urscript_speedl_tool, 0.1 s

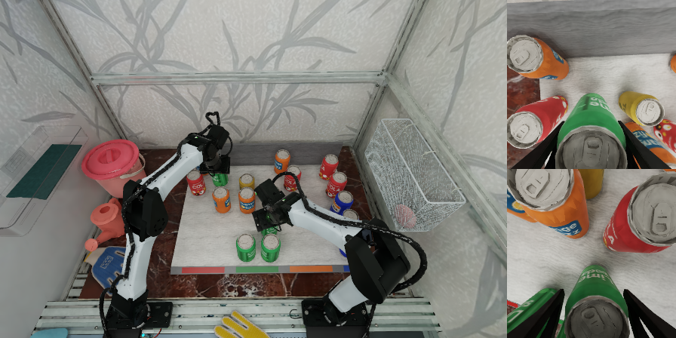R 49 775 416, -15 92 37, 94 2 34, 80. L -148 729 608, 3 92 40, 100 -2 -3, 65. Camera 877, -1 77 64, 100 1 0

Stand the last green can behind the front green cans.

speedl(in_tool([0.004, -0.004, -0.008, 0.04, -0.01, -0.02]), a=5) # right
rq_move(38) # right
speedl(in_tool([0.003, 0.001, -0.058, 0.01, 0.08, -0.04]), a=5) # left
rq_move(121) # left
